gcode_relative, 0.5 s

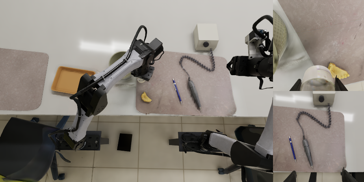R 276 -355 316, 47 0 -88, -1 -100 0, 61. L 317 -2 101, -1 -2 -100, -38 -92 2, 45. Camera -2 16 871, 30 1 -95, 1 -100 -1

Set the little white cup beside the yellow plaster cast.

T1 G91 G1 X0.0 Y0.0 Z0.0 A0.0 B0.0 C0.0 S61.8
T2 G91 G1 X-32.4 Y-40.2 Z-16.2 A0.6 B-0.2 C19.7 S41.9
